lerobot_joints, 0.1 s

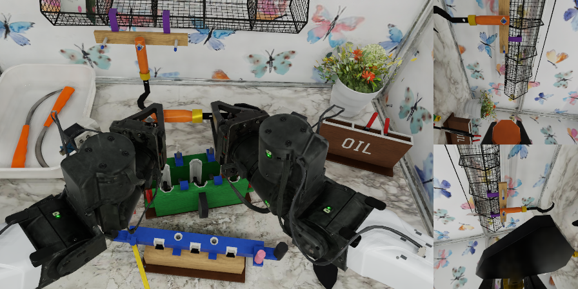R joints 43 78 57 9 16 98, 351 -41 303, 88 43 -18, -20 0 -98, 30. L joints -48 78 53 18 -34 -97, 351 60 298, 97 -23 -11, 12 0 99, 20. Camera 1 -4 698, 59 -7 -80, -3 -100 6
{"right_j1.pos": 43.2, "right_j2.pos": 77.8, "right_j3.pos": 56.9, "right_j4.pos": 9.1, "right_j5.pos": 16.4, "right_j6.pos": 98.0, "right_grip.pos": 31, "left_j1.pos": -47.8, "left_j2.pos": 78.4, "left_j3.pos": 52.5, "left_j4.pos": 17.7, "left_j5.pos": -34.0, "left_j6.pos": -96.9, "left_grip.pos": 21}

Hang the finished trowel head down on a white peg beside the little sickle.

{"right_j1.pos": 43.3, "right_j2.pos": 77.3, "right_j3.pos": 56.6, "right_j4.pos": 8.5, "right_j5.pos": 16.5, "right_j6.pos": 98.0, "right_grip.pos": 33, "left_j1.pos": -47.9, "left_j2.pos": 78.3, "left_j3.pos": 52.7, "left_j4.pos": 17.7, "left_j5.pos": -34.1, "left_j6.pos": -96.9, "left_grip.pos": 0}
